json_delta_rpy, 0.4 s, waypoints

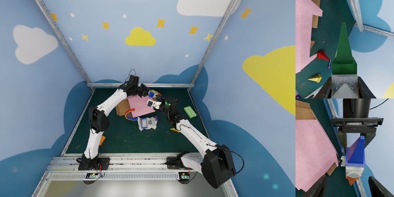R 385 -126 249, 83 47 -30, 48 -33 82, 64. L 487 -83 230, 32 -79 -52, 44 -35 82, 38. Camera -52 -56 800, 63 -2 -78, -1 -100 2

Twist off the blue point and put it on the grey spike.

{"right": {"position": {"x": 2.8, "y": -1.0, "z": 11.6}, "rotation": {"roll": 0.7, "pitch": -2.1, "yaw": -0.7}, "grip": 0.70}, "left": {"position": {"x": 0.1, "y": 0.0, "z": 0.1}, "rotation": {"roll": 0.0, "pitch": -0.1, "yaw": 0.0}, "grip": 0.00}}
